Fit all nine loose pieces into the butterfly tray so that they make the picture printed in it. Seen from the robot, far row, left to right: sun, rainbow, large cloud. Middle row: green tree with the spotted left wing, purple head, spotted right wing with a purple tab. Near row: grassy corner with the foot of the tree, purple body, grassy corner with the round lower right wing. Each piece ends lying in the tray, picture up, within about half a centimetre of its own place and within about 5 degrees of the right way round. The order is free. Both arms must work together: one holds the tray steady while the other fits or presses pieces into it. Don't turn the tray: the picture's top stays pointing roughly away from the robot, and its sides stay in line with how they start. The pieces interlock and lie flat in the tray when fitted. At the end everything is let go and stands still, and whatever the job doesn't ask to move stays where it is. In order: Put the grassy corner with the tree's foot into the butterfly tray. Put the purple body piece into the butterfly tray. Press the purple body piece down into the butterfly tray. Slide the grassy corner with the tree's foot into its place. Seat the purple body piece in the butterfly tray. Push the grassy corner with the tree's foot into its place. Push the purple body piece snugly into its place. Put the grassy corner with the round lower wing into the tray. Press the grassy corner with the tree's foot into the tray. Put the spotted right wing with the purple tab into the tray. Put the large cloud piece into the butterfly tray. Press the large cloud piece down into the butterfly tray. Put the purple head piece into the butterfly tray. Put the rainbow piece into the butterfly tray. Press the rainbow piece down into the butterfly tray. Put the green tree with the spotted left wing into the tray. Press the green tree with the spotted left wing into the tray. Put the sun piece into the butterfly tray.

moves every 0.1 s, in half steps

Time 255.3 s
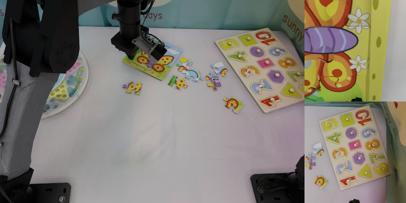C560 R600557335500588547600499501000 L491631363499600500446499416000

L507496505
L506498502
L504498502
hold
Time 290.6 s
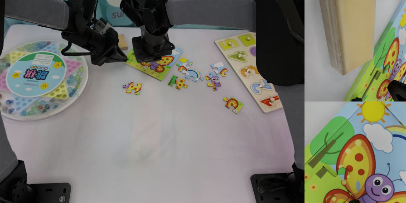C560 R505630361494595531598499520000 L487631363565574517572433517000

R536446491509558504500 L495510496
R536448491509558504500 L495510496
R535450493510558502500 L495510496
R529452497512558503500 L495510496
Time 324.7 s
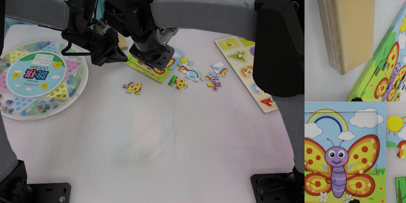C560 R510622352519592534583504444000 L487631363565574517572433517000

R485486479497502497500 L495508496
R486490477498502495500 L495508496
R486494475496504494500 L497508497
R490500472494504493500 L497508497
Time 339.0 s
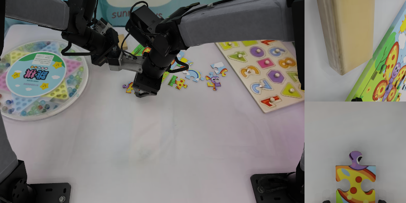C560 R498630334467594506520501598049 L487631363565574517572433516000

R494480504504498506500 L493508497497496503500
R497488503 L493508497496496505500
L494508498496496505500
L494508498496496505500
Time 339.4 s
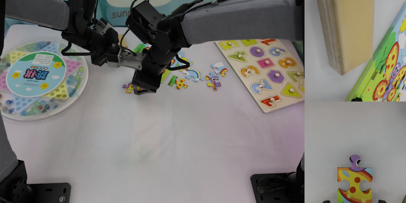C560 R497628335465593507519500598049 L487631363565574517572433516000

L494508498497496503500
R503508499 L493508497496496505500
R504514500 L493508497496496505500
R505518498 L494508498496496505500
R504520500 L494508498497496503500
R502520501 L493508497496496505500
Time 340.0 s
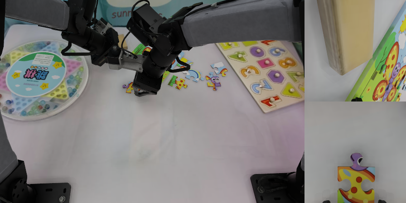C560 R497629334465593507519500598049 L487631363565574517572433516000

R501516503 L493508497496496505500
R501514503 L494508498497496503500
R502514501 L494508498496496505500
R502514501 L493508497496496505500
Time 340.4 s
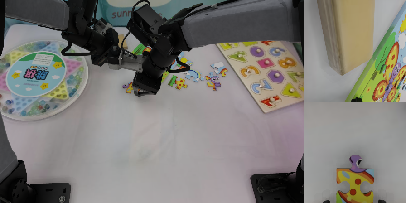C560 R497630334464593508519499598049 L487631363565574517572433516000

R504514500 L493508497496496505500
R504516500 L493508497496496505500
R504514500 L494508498496496505500
R504514500 L493508497496496505500
R504514500 L493508497497496503500
R503512499 L492508499497496503500
R503512499 L494508498496496505500
R503512499 L495508496496496505500
R503510499 L494508498496496505500
R503510499 L493508497496496505500
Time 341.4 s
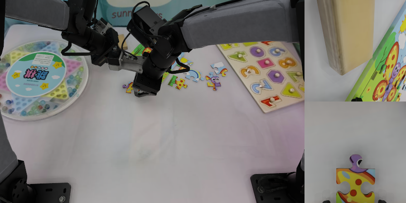C560 R497631334464593508519499598049 L487631363565574517572433516000

R500506500 L493508497496496505500
R500504500 L493508497497496503500
L493508497496496505500
L493508497496496505500
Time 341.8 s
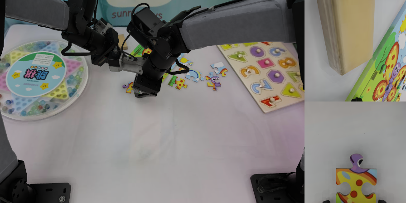C560 R497631334465593507519500598049 L487631363565574517572433516000

L494508498497496503500
R500498500500500500495 L493508497497496503500
R500498500500500500495 L494508498496496505500
R500498500500500500494 L494508498496496505500
R500498500500500500494 L494508498496496505500
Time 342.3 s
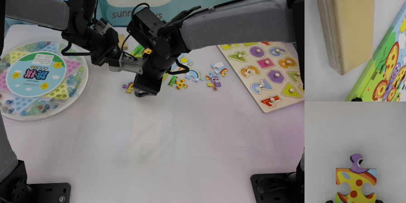C560 R497631334465593507519500598042 L487631363565574517572433516000

R500498500500500500494 L493508497496496505500
R500498500500500500494 L493508497496496505500
R500498500500500500494 L493508497496496505500
R500498500500500500495 L493508497497496503500
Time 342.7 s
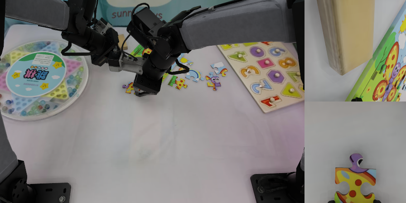C560 R497631334465593507519500598040 L487631363565574517572433516000

R500498500500500500507 L493510497496496505500
R497480503503500503500 L494508498496496505500
R493462506506500507500 L494508498496496505500
R493448508509500510500 L493508497497496503500
R490434509510500513500 L492508499496496505500
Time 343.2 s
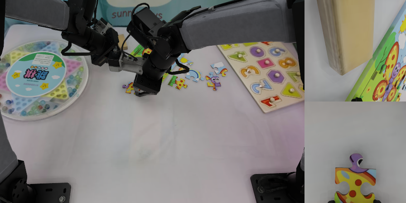C560 R497631334465593507519500598040 L487631363565574517572433516000

R501420518509510510500 L493508497496496505500
R511406526507520509500 L494508498496496505500
R534416544504526506500 L494508498497496503500
R554428563502532505500 L493508497497496503500
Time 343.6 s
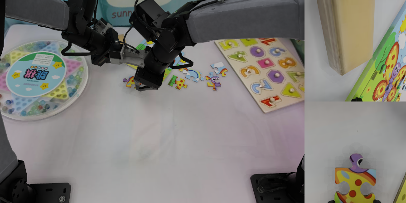C560 R499626337463593510524499597040 L487631363565574517572433516000

R570442572503534503500 L493510497496496505500
R575452570502534501500 L494508498496496505500
R571454564502532501500 L495508496497496503500
R566454560502530501500 L494508498496496505500
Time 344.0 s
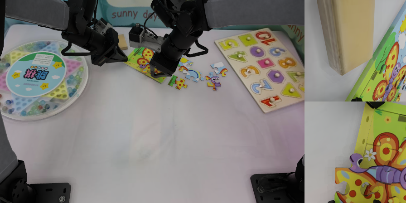C560 R510625347466593513538501592040 L487631363565574517572433516000

R546454545504524502500 L493508497496496505500
R536462539506524502500 L494508498497496503500
R529470534506524502500 L493508497496496505500
R528478533506524500500 L493508497496496505500
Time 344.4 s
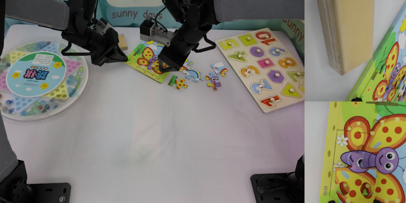C560 R516625352468594514546502589040 L487631363565574517572433516000

R529482534506524500500 L494508498496496505500
R523482529506518500500 L493508497496496505500
R515490521506516500500 L493508497497496503500
R510496517506514500500 L493508497496496505500
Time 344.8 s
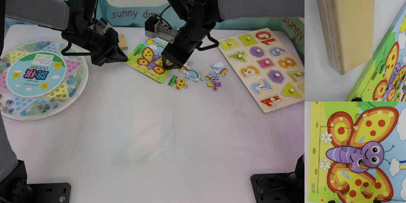C560 R518625354469594516551502586040 L487631363565574517572433516000

R510500517506512500500 L494508498496496505500
R512506513506512500500 L494508498496496505500
R512510513504512500500 L493508497497496503500
R514514514504514500500 L492508499496496505500
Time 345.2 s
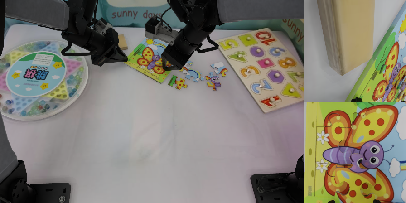C560 R519627354469593517552501586040 L487631363565574517572433516000

R511508515504512500500 L493508497496496505500
R512506513503512499500 L494508498496496505500
R510502513503510499500 L494508498496496505500
R510502513503510499500 L493508497497496503500
R510502513503510499500 L493508497497496503500
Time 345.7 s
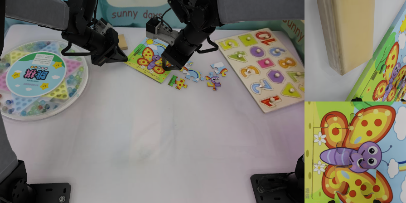C560 R519627355469593518553501585040 L487631363565574517572433516000

R511502511503510499500 L493508497496496505500
R510504508503508499500 L495508496496496505500
R507504505 L494508498496496505500
R503500503 L493508497496496505500
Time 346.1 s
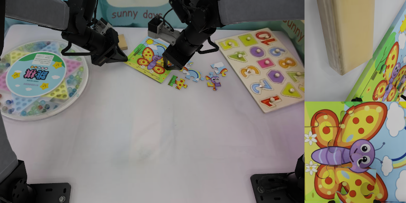C560 R520628356470593520556500583040 L487631363565574517572433516000

L492508499497496503500
L493508497496496505500
L494508498496496505500
L494508498496496505500
L493508497496496505500
R502502501500496500500 L493508497496496505500
R505508504500492500500 L493510497496496505500
R504512506500490500500 L493508497497496503500
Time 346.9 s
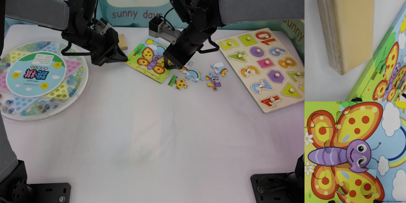C560 R521628357470593521557500582040 L487631363565574517572433516000

R503518503500490500500 L493508497497496503500
R498516499500490500500 L494508498496496505500
R495514496498490499500 L495510496496496505500
R494512493498490499500 L494510498496496505500
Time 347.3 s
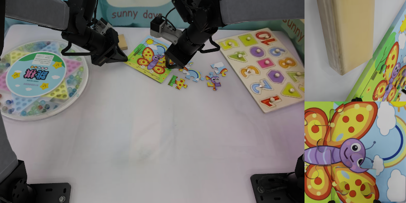C560 R522629358470593521556499583040 L487631363565574517572433516000

R494510493498492499500 L493508497496496505500
R493508495497492501500 L493508497496496505500
R493508495497492501500 L493508497496496505500
R493506495497492501500 L493508497496496505500
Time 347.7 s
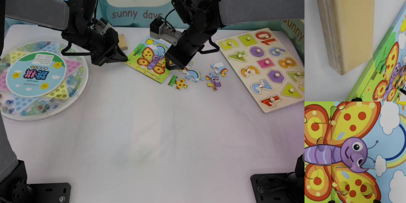C560 R522630358470593520555499584040 L487631363565574517572433516000

R493502495 L493508497496496505500
R494498498 L493508497496496505500
R496500498 L493508497497496503500
L493508497496496505500
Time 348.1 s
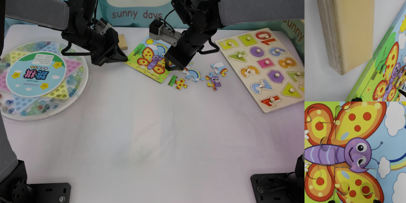C560 R521630357469593519553500585040 L487631363565574517572433516000

L493510497496496505500
L494508498496496505500
L494508498496496505500
R496498498 L493508497496496505500
R494498498 L493508497496496505500
R496496498 L493508497496496505500
R497496497 L493508497496496505500
R501496498 L493508497496496505500
R499498497 L493508497497496503500
R501496498 L493508497496496505500
L494508498496496505500
L494508498496496505500
L493508497497496503500
L493508497496496505500
L494508498496496505500
L494508498496496505500
L493508497496496505500
L493508497497496503500
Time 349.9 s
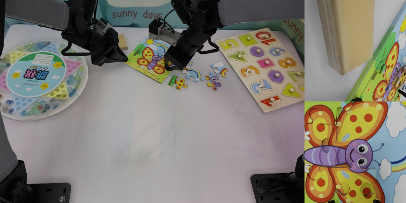C560 R521630357469593519552500585040 L487631363565574517572433516000

R499496502502500501514 L493508497496496505500
R499498502502500501505 L493508497496496505500
L494508498496496505500
L493508497496496505500
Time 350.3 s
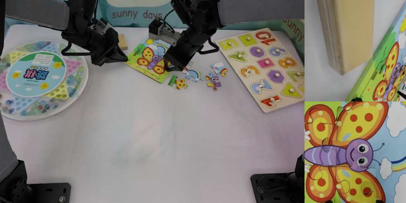C560 R521630357469593519552501585045 L487631363565574517572433516000

L493510497496496505500
L493510497496496505500
L494508498496496505500
R498482504504500502500 L493508497496496505500
R495466507507500503500 L493508497496496505500
R494456509510500506500 L493508497496496505500
R494446509512500507500 L493508497496496505500
R480448518512500507500 L493508497497496503500
R468458526510500506500 L493508497496496505500
